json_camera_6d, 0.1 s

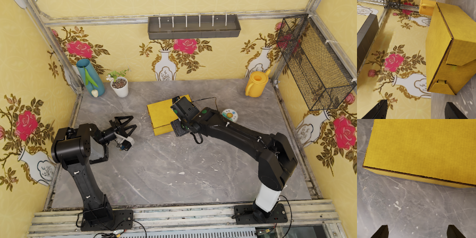R 17 24 890, -23 5 97, 89 -40 23, 60. L -216 17 959, 82 -47 31, 8 63 77, 59. Camera 919, -2 -55 -84
{"right": {"position": [0.017, 0.024, 0.890], "rotation": [-0.403, -0.914, -0.045, 0.886, -0.402, 0.230], "gripper": 0.060}, "left": {"position": [-0.216, 0.017, 0.959], "rotation": [0.560, 0.611, -0.560, 0.077, 0.634, 0.769], "gripper": 0.059}}

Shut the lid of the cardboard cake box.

{"right": {"position": [0.016, 0.023, 0.890], "rotation": [-0.404, -0.914, -0.045, 0.886, -0.403, 0.231], "gripper": 0.060}, "left": {"position": [-0.216, 0.017, 0.959], "rotation": [0.560, 0.611, -0.560, 0.077, 0.635, 0.769], "gripper": 0.060}}
